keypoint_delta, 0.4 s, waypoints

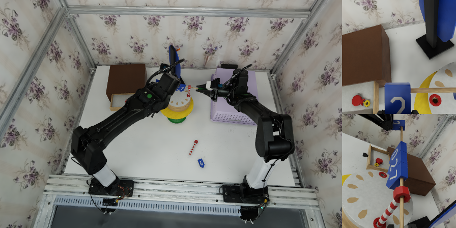R 124 726 558, -96 14 23, 15 -45 88, 11. L -65 685 539, -12 57 82, 96 26 -4, 21. Camera 950, -1 86 50, 100 1 0

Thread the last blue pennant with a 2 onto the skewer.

R499500500502495511499505491 L503502500495498500509502500
